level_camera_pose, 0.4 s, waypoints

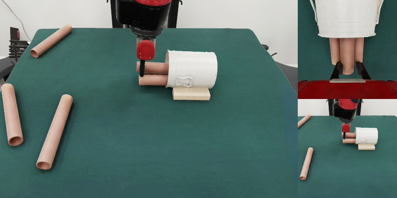R -2 346 493, -3 100 9, 0 9 -100, 26. Camera 404, 2 68 73, 100 -3 0
R499586373497600509500509400026

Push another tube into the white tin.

R501587373497600509500509400014
